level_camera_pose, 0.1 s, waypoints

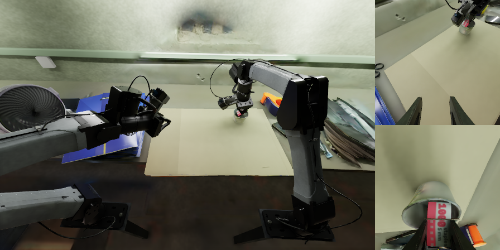R 274 499 551, 22 96 14, -5 -13 99, 31. L -87 392 376, 55 56 63, 73 5 -68, 39. Camera 582, 0 75 67, 100 0 0
R569625388522596514495487599031 L478598344555556563573505432039

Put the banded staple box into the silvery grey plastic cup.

R568628386522597513494488599022 L478598344556556562572504431040
